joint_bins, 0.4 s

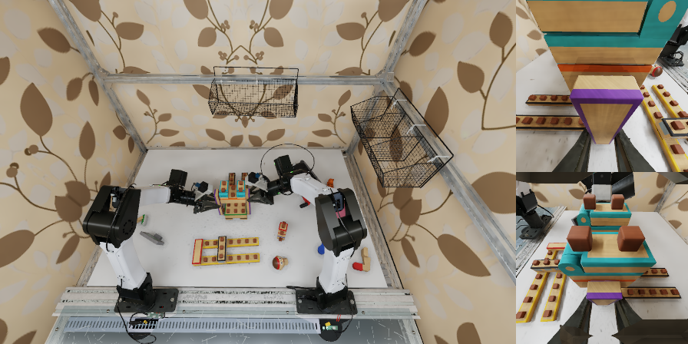R joints 19 107 73 -28 -55 -58, 346 -40 142, -3 87 -50, 100 3 0, 31. L joints -9 110 58 -12 68 63, 343 97 99, 3 -94 -35, -100 -3 0, 31. Camera -112 -76 867, 63 1 -78, 1 -100 0

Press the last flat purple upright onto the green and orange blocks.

128 128 128 128 128 128 16 126 128 128 132 128 125 18
